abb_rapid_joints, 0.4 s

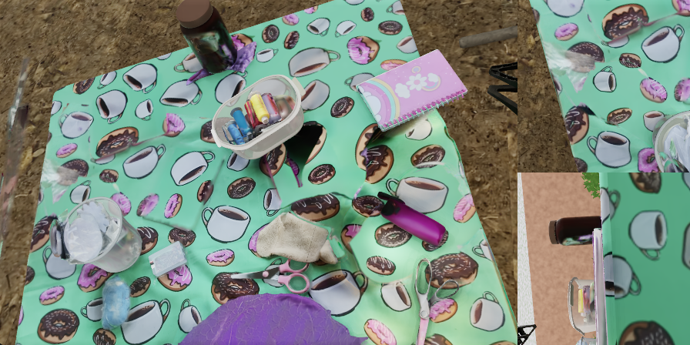R joints -3 161 96 60 -72 88, 559 -269 1, 36 93 -3, -6 -1 -100, 43. L joints 13 77 97 -83 6 12, 278 449 310, 47 1 -88, -1 -100 -1, 93. Camera -1 -204 724, 45 35 -82, 17 -94 -30
T_ROB_R: MoveAbsJ [-3.0,161.0,95.5,60.1,-71.8,87.5], vmax, fine, tool0;
T_ROB_R: g_MoveTo 42.6;
T_ROB_L: MoveAbsJ [13.4,77.3,97.4,-82.9,5.8,12.4], vmax, fine, tool0;
T_ROB_L: g_MoveTo 93.2;

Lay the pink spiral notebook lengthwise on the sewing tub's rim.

T_ROB_R: MoveAbsJ [1.2,162.3,97.1,63.0,-74.0,89.6], vmax, fine, tool0;
T_ROB_R: g_MoveTo 43.6;
